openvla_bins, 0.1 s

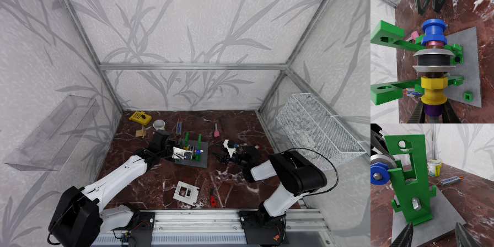R 175 149 764, -85 -32 41, 51 -64 57, 55. L -22 136 713, 59 6 80, -13 99 2, 22. Camera 800, 0 -64 -77

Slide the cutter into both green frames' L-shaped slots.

128 128 128 128 128 128 151 127 140 125 120 129 130 30
